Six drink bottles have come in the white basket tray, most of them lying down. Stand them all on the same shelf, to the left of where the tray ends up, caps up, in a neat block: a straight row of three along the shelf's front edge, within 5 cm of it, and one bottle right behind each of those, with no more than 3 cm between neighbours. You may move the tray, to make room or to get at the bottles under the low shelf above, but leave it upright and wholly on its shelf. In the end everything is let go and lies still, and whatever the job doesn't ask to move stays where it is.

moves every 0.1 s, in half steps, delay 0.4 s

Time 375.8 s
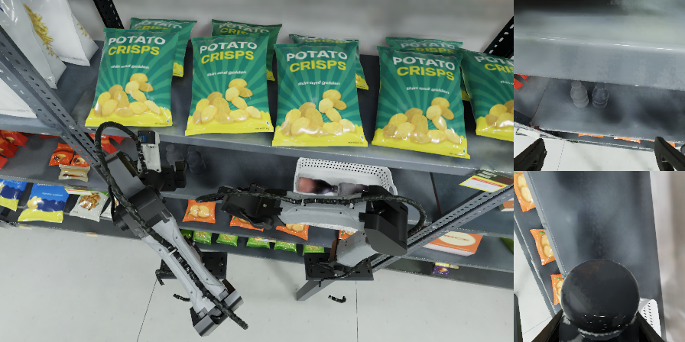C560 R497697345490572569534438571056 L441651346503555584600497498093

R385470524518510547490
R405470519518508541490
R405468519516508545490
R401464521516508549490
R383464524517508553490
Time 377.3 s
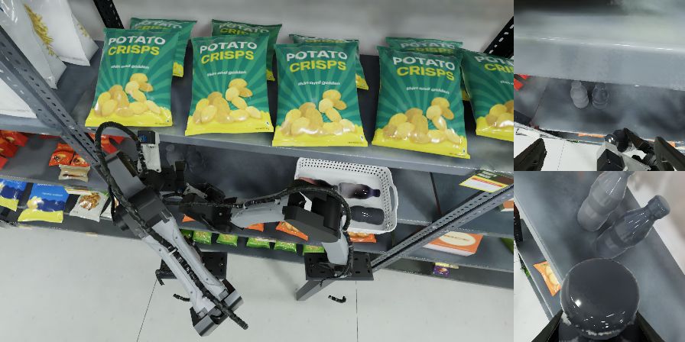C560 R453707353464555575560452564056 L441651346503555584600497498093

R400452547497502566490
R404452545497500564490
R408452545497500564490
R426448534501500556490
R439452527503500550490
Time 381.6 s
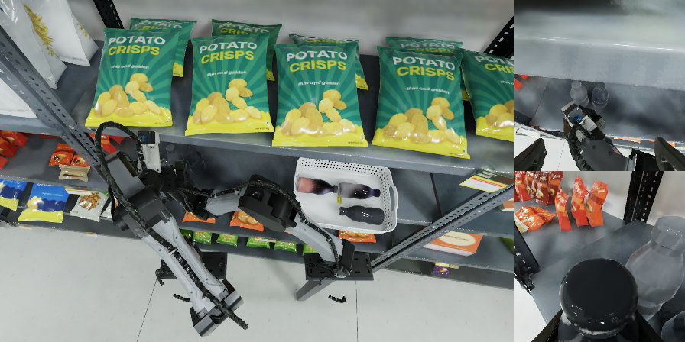C560 R421711372439531573577498564057 L441651346503555584600497498093

R512526497497502490500
R523520481497500490500
R536514464496500490500
R553502447497500490500
R557478435
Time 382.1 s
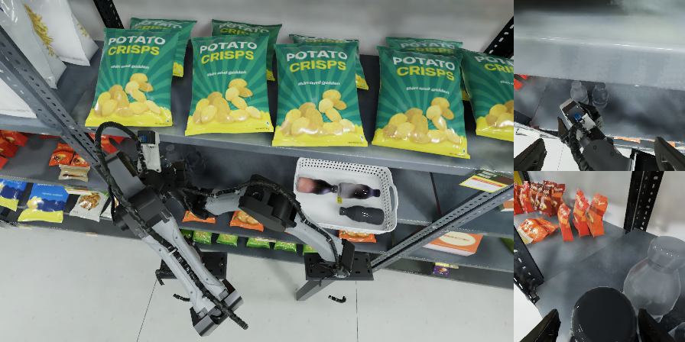C560 R420707372438526574577501564069 L441651346503555584600497498093

R547470440500500500500
R556474457500500496500
R569488471497500488500
R585502478497502480500
R563506485497502482500
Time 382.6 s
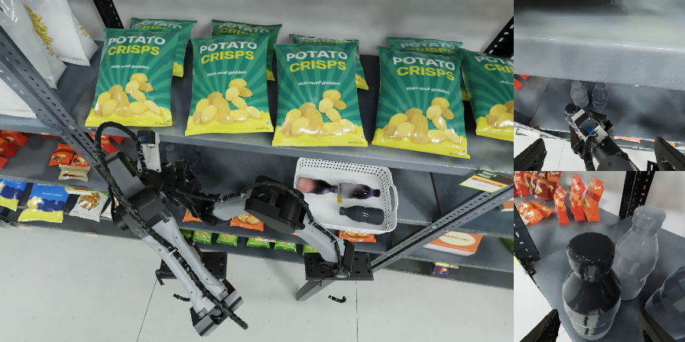C560 R429709365441532574577496564069 L441651346503555584600497498093

R566512489497500478500
R576522488497500472500
R595530483496498464500
R574522488496498470500
R574516492496498470500
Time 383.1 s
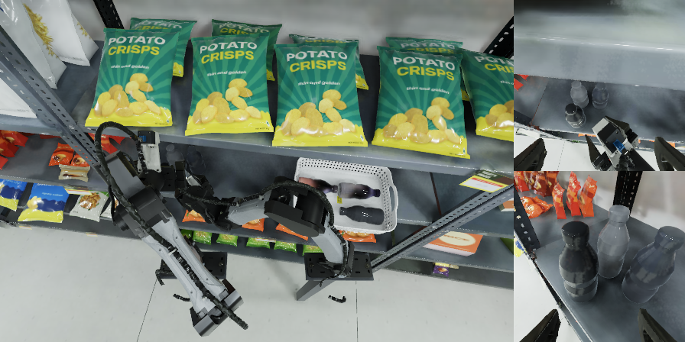C560 R441704360442535574577493563069 L441651346503555584600497498093

R580518492496498468500
R599526487494496462500
R576524488494496468500
R576520488494496468500
R579522484492494466500
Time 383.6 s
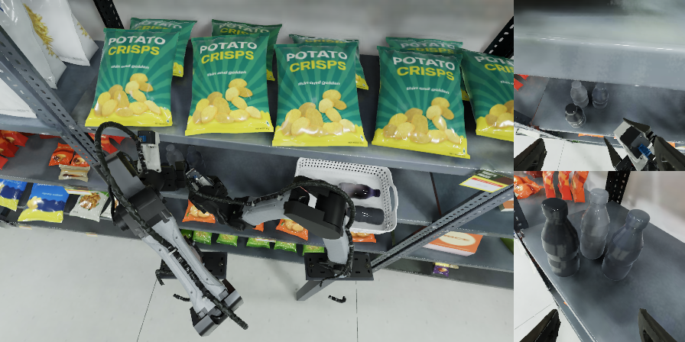C560 R454704357447543573576485563069 L441651346503555584600497498093

R599524483492494462500
R577522486492494468500
R575520484492492468505
R579524482490492464505
R599524479488492461500
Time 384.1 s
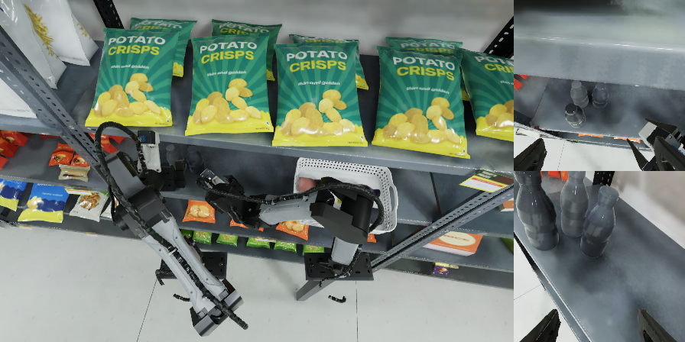C560 R469702356454550573573475563069 L441651346503555584600497498093

R577522482490494466500
R577522480488492467500
R583530478488492463500
R603528479486492459500
R581526480488494465500
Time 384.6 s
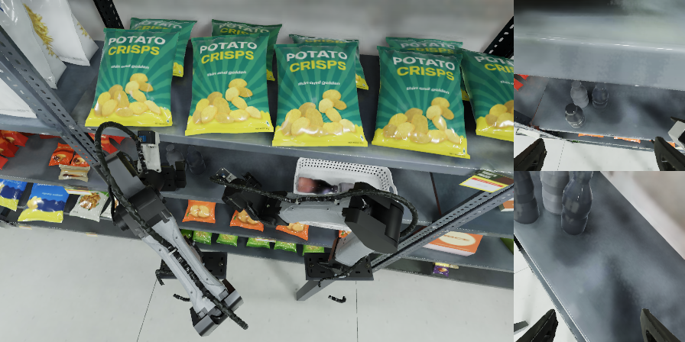C560 R483698355461557572570467564074 L441651346503555584600497498093

R579526478486492465500
R585534476486492461500
R601530475484492459500
R581528476486492467500
R581532474484492465500
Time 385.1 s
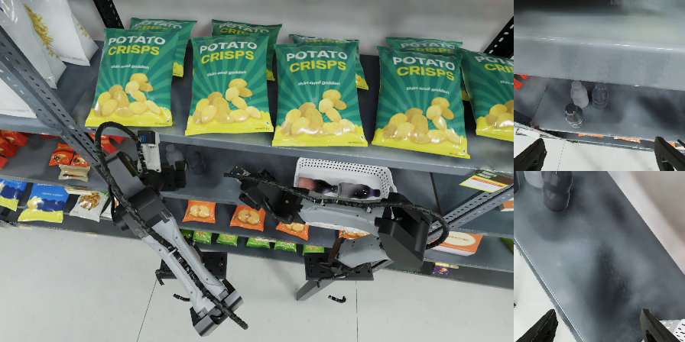C560 R497695354468562571565460565074 L441651346503555584600497498093

R587540472482492461500
R603540471482492459500
R581534474484492467500
R579538472482490465500
R583546472480490463500
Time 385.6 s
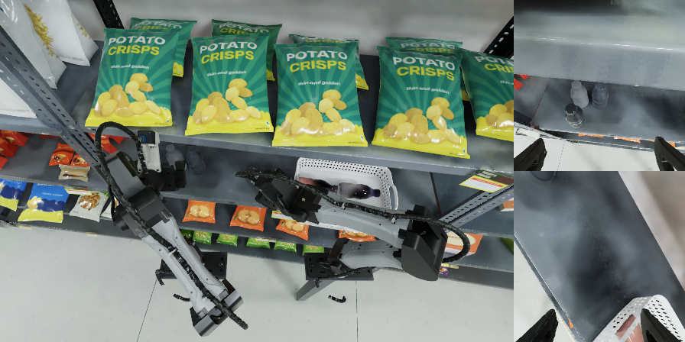C560 R511693353476568569559453566074 L441651346503555584600497498093

R599552469478492459500
R577546470480490467500
R573546470480488467500
R577552470478488465500
R593558469476490463500
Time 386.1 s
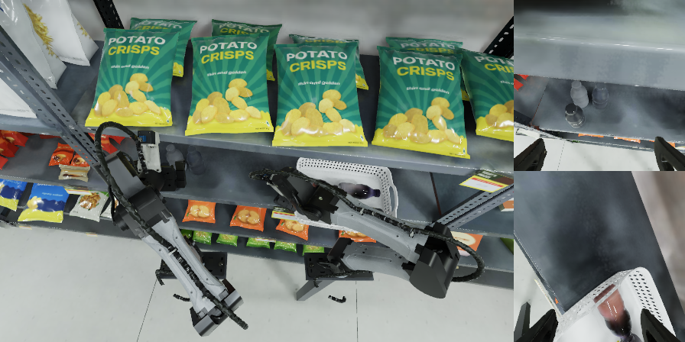C560 R527694352487573567552447567074 L441651346503555584600497498093

R569550471478490469500
R565550471474488469500
R569550471470486469500
R587556470468488468500
R565548469473486473500
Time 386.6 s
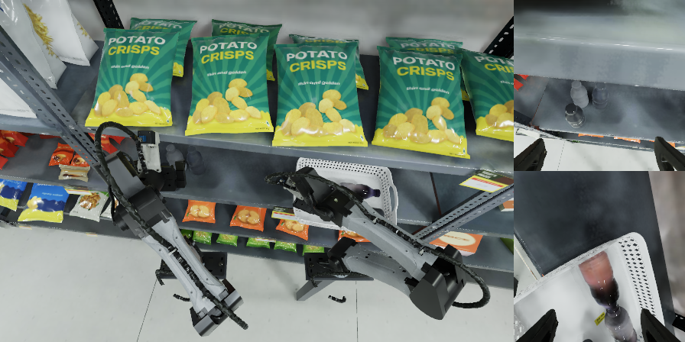C560 R542698350499577564544443569074 L441651346503555584600497498093

R558544465469482476500
R562540465465482476500
R582542462461486474500
R556538463465484480500
R550534459463480484500
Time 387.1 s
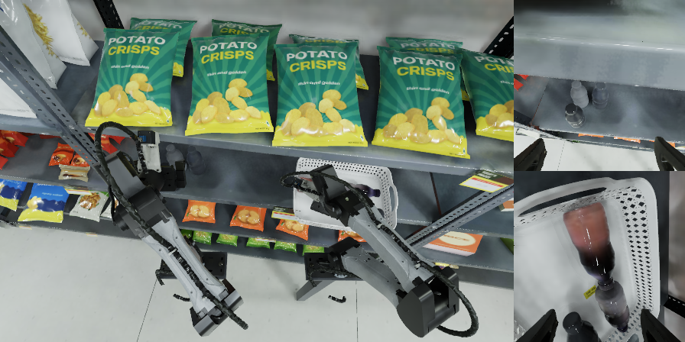C560 R557702349511581557536443574074 L441651346503555584600497498093

R554532457461478486500
R574528454457482486500
R546524462466480492500
R536520462464476496500
R534518462464476498500
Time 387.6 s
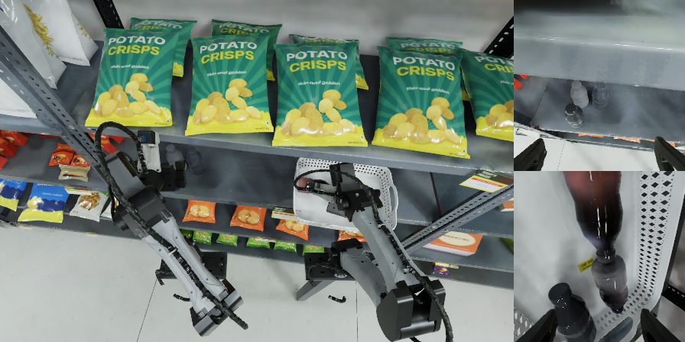C560 R571704346522585547529448580074 L441651346503555584600497498093

R544518460464480498500
R534518462466480500500
R514516469472480503500
R505520478474482507500
R501524480474484509500
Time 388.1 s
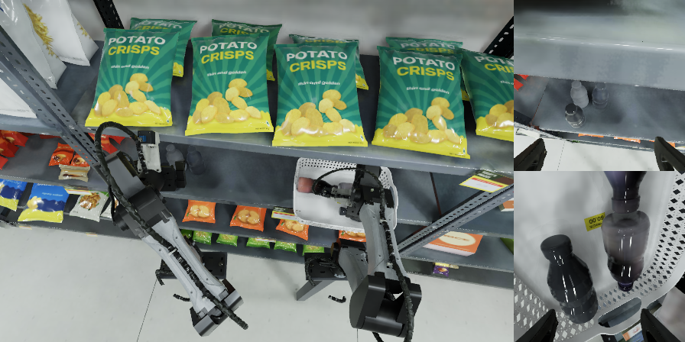C560 R586706341530589533525459588074 L441651346503555584600497498093

R501528482472486509500
R499526484474488509500
R499522488478490509500
R501520488480492509500
R501518488482494507500
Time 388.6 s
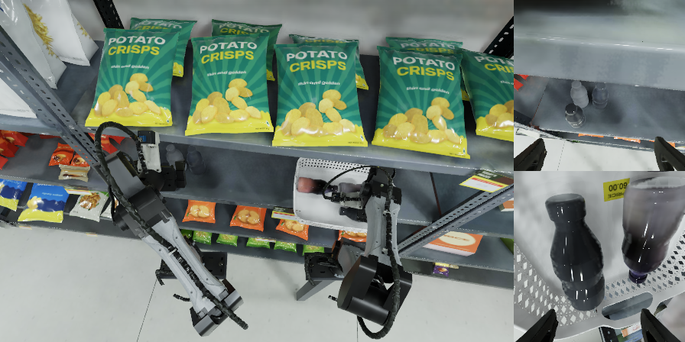C560 R593708338531592523520470593074 L441651346503555584600497498093

R499516488482494507500
R495514488486494507500
R496510490488494507500
R493508488490494506500
R491508488490496506500
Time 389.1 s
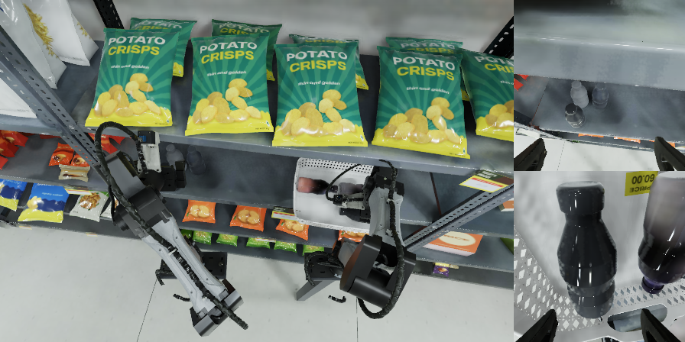C560 R595712337528595514518480596074 L441651346503555584600497498093

R489508489490496506500
R489508489490496506500
R489508489490496506500
R489506489492498506500
R494504490494498504500
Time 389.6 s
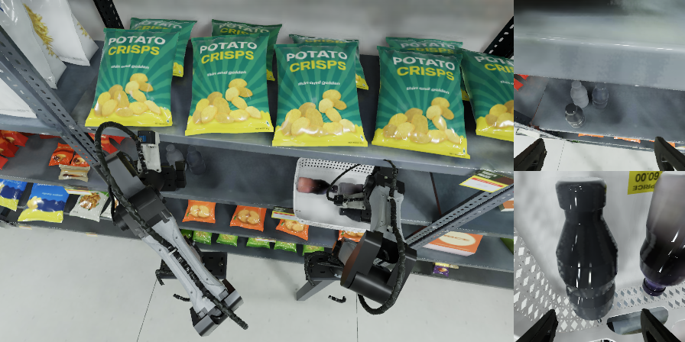C560 R595712337528595513517481597074 L441651346503555584600497498093

R494502492
R496502496
hold
hold
hold
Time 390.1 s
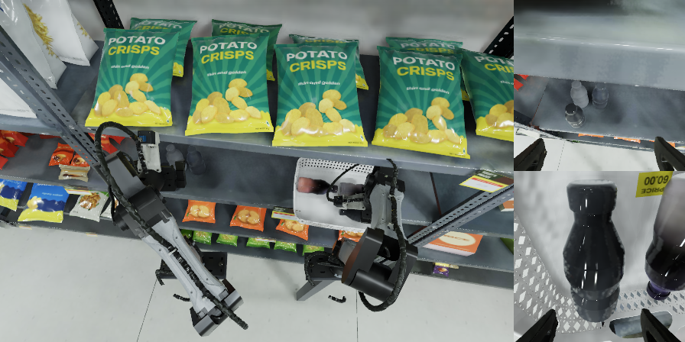C560 R595713336527596510516485598074 L441651346503555584600497498093

hold
R500514502494502502500
R500528504486502503500
R500540506478502503500
R504540508480504501500
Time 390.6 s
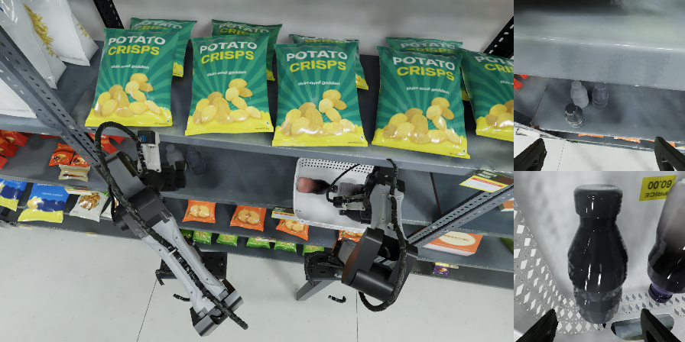C560 R594713336526596510516486598074 L441651346503555584600497498093

R507532512486504497500
R509520512492504494500
R508516508494504494500
R508514508494504494500
R508516506492502494500
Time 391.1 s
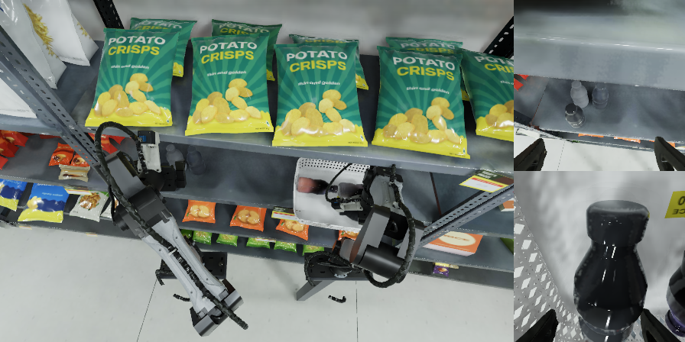C560 R593720335520598497516500599074 L441651346503555584600497498093

R506516504492502494500
R506516502492502494500
R506514502492502494500
R506510502496502494500
R504504502498502494500
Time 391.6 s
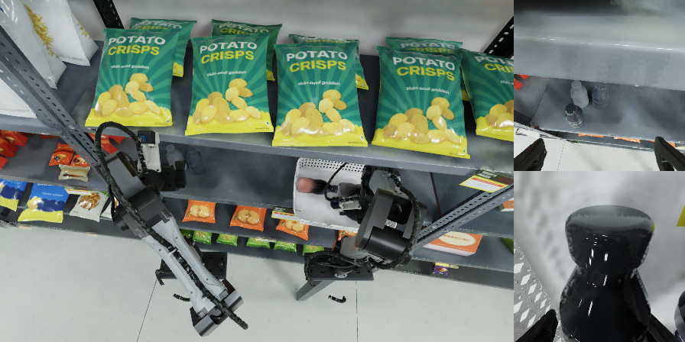C560 R594724336519598491516506598074 L441651346503555584600497498093

R504500502500502494500
hold
R504500500
R504500500
hold
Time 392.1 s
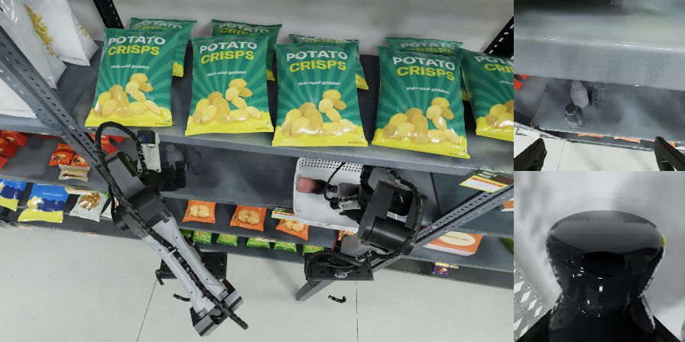C560 R594726336519597487516510598074 L441651346503555584600497498093

hold
R502502498500500498462
R500502498500500500462
R500502498500500500479
R498502496498500500480
R498502496498500500480
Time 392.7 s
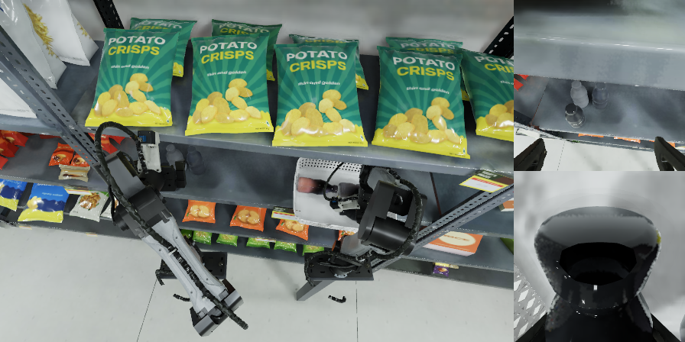C560 R594725336521597487517509598066 L441651346503555584600497498093

R498502496
R498502496
R500502496
R498502498
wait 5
R496484500510500499490
R494466502520500499490
R478446509536502496490
R467430520548504496490
R445430525552504497490
R431440525552506503490
R419454524548508508490
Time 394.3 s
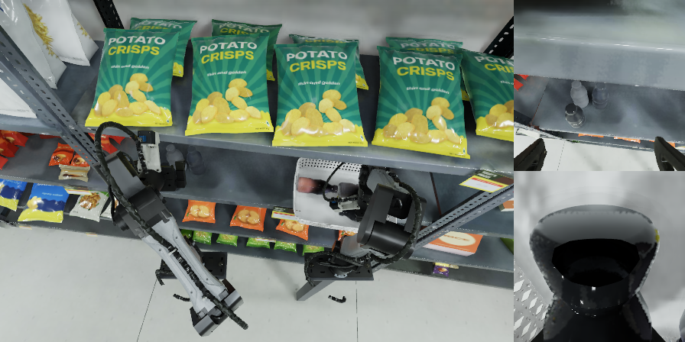C560 R594724336523597491517505598057 L441651346503555584600497498093

R417460522547512512490
R429466524541514514490
R431466523539516518490
R429466524539516520490
R423466524539514520490
